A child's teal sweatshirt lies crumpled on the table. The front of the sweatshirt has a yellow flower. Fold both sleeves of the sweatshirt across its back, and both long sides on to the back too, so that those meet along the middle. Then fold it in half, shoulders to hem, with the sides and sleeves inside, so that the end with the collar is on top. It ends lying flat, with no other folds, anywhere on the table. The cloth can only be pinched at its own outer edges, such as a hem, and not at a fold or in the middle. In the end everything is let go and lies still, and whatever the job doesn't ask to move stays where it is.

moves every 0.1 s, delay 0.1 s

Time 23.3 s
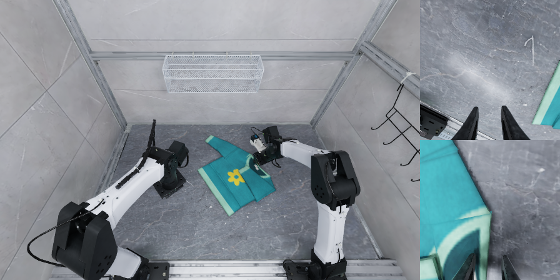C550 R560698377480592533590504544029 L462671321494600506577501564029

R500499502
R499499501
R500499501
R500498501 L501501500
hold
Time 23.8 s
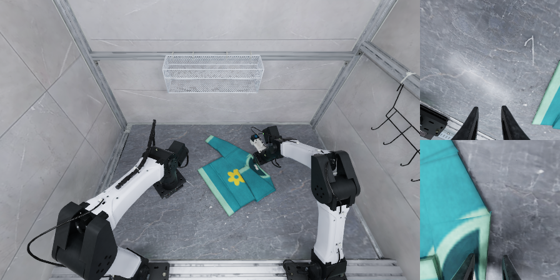C550 R559698377479592534590504544030 L462671321494600506577501564029

R500495499 L510503503
R500491498 L518506505
R496486497500495497500 L534510511
R493483496500491495500 L546513515501497499500
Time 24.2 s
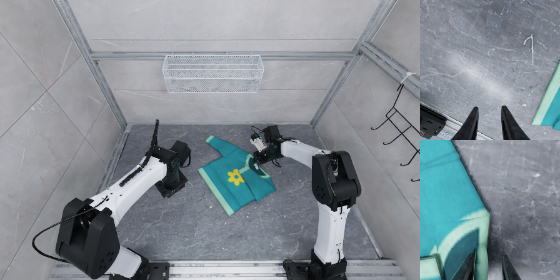C550 R559696378479591535590504544030 L465672322493600504577503564029

R487485496501483491500 L556515519501494498500
R479489494501475487500 L560517521501491497500
R474493493500467484500 L563517521500488497500
R473497493500463481500 L564517520499487496500
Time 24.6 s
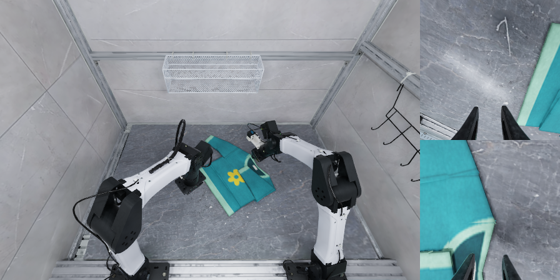C550 R555689379480591536582495557030 L482678328493600503576503565029

R474505493499461479500 L563518518498486496500
R476517489497461477500 L562518516498486496500
R481529487495465478500 L553522512497487497500
R485534486495469480500 L546525507496489498500
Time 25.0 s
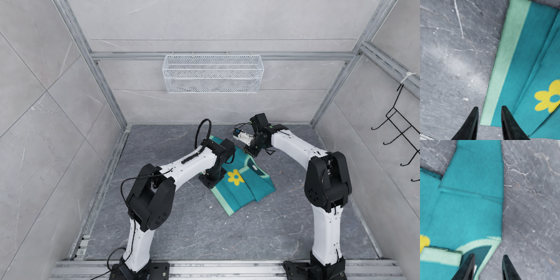C550 R544682381481591537554478581030 L503684336498600503569499572029

R492541488495477484500 L529529501496491499500
R496546491495483487500 L518531499496493500500
R500547493495490491500 L509529497497495500500
R501547494495494493500 L506526498499497500500
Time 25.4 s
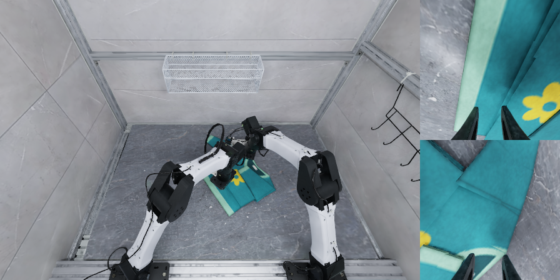C550 R540687380485593533532473591030 L513693338498600500564501577029

R502541492495496495500 L505519498
R501537492495497496500 L503516495
R501531491495498496500 L501513494
R501529491495499496500 L500512493
